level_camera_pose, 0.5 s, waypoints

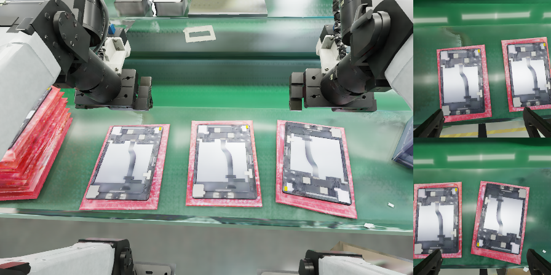R 204 326 356, 3 85 52, 100 0 -6, 93. L -173 325 370, 6 86 50, 100 -1 -10, 93. Camera 573, -3 76 64, 100 3 0
R551582339503585552600500494093 L457581342506586550600499490093

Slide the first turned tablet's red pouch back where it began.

R551582339503585553600500494093 L457581345504585553600499493093
